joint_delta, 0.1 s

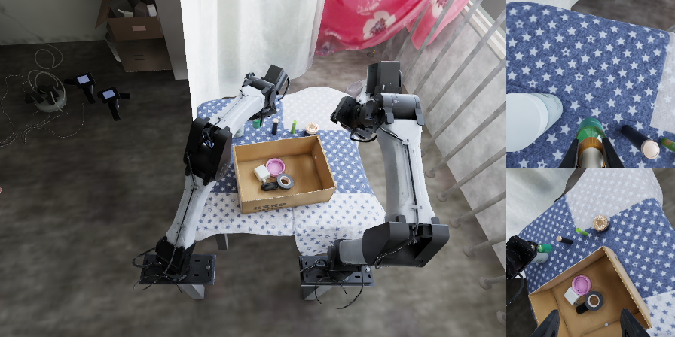R joints -2 76 89 -67 -9 27, 324 -215 301, 58 14 -80, -31 -87 -38, 53. L joints -30 135 124 -56 -20 -44, 509 8 119, 51 11 -86, 30 -95 6, 20. Camera -198 34 901, 52 -2 -85, 1 -100 2

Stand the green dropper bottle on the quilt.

R425501569346532183501 L495526487532483528480
